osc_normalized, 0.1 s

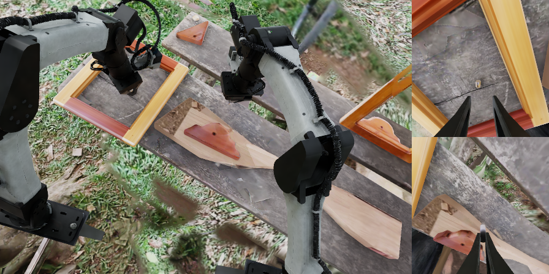R 421 -55 100, 7 5 -100, 39 -92 -2, 9. L 387 234 44, 12 -11 -99, -64 -77 1, 35. Camera -5 17 712, 43 -5 -90, 26 -95 17

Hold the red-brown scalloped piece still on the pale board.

[0.000, 0.000, 0.000, 0.000, 0.000, 0.000, 1.00, -0.086, -0.073, 0.052, -0.022, -0.088, 0.079, 0.01]
